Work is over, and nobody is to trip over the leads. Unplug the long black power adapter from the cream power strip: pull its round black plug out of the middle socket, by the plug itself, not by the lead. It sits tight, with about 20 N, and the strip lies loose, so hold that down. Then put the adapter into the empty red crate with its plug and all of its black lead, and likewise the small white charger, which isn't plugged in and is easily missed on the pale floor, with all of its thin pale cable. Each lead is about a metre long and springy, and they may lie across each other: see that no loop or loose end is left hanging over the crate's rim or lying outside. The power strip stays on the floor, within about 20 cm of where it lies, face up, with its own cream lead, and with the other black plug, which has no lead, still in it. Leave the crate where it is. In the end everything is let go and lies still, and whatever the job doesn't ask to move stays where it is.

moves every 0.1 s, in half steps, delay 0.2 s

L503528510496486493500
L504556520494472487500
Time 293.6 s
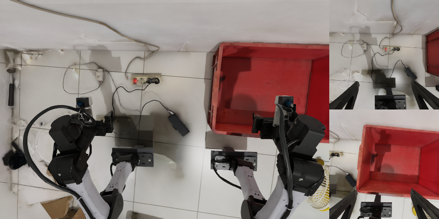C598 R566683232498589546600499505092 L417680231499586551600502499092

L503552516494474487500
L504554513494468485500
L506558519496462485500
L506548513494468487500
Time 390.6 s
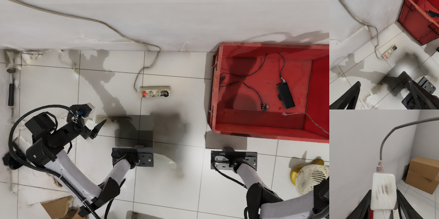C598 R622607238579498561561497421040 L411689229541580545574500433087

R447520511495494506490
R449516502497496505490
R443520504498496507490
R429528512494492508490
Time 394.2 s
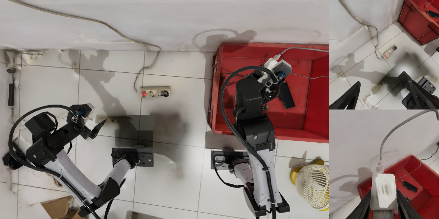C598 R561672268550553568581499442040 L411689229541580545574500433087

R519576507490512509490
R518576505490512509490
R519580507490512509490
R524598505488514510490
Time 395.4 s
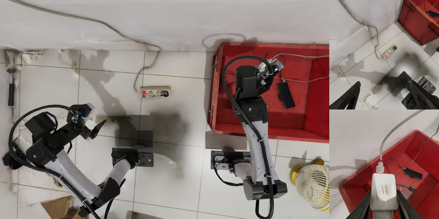C598 R567707271550568553573500432040 L411689229541580545574500433087

R519580494491510505490
R519582492491508505490
R517582495493508504490
R521598494491510505490
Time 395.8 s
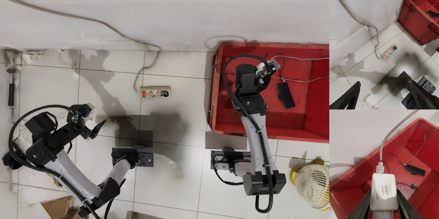C598 R568719272550571549571500429040 L411689229541580545574500433087

R518584489490508503490
R519582488492508502490
R520582490494508502490
R521598488492508502490
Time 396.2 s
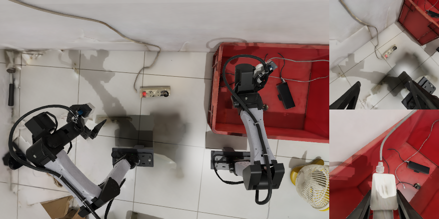C598 R570730272549574547569500428040 L411689229541580545574500433087

R518582482490506503490
R518582482490506503490
R517582487494506502490
R520600484494506500490
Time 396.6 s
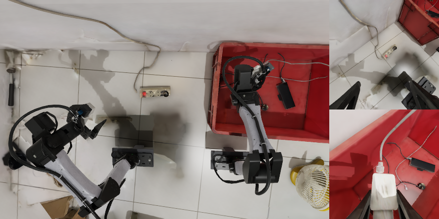C598 R571742272549575545568500427040 L411689229541580545574500433087

R519584478492506500490
R518582476492506500490
R518580482496506499490
R519598480494506500490
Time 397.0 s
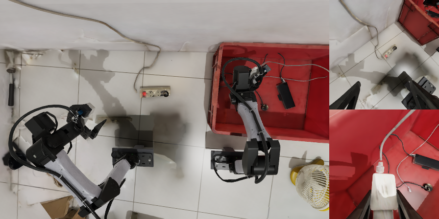C598 R572754272548576544567500426040 L411689229541580545574500433087

R517582474490506501490
R517580474490506501490
R518580482496504499490
R519596480496504499490
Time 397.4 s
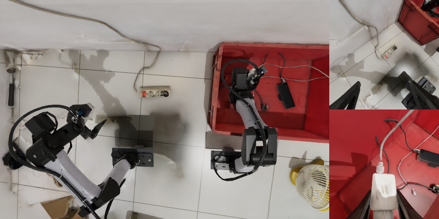C598 R573765271548576543567499426040 L411689229541580545574500433087

R518582470489504499490
R516574470489504499490
R515560481496504499490
R515562481496504499490
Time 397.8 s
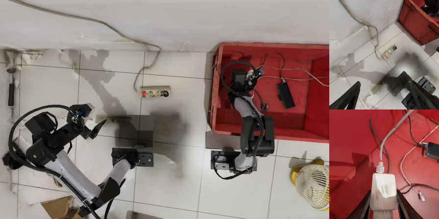C598 R574777271548577542566500425040 L411689229541580545574500433087

R516560475492504500490
R516550477494504500490
R513540482496504499490
R512536484
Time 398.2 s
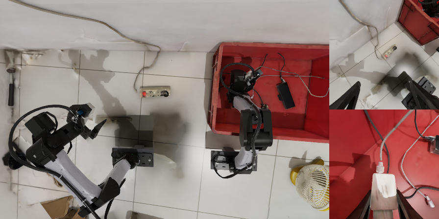C598 R575785271548577542566500425040 L411689229541580545574500433087

R512532484
R513530486
R511528488
R511528488
